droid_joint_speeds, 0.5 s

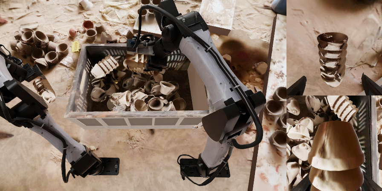R joints 25 110 117 -73 -22 -64, 375 11 249, 19 51 -84, 98 0 22, 71. L joints 43 136 132 -82 5 4, 359 547 108, 12 0 -99, 63 -77 8, 90. Camera 0 0 748, 41 4 -91, 1 -100 -4

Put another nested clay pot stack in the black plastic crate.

[0.36, 0.50, 0.30, 0.20, 0.01, 0.08, 0.67, 0.00, -0.03, -0.06, 0.04, 0.00, 0.00, 0.00]
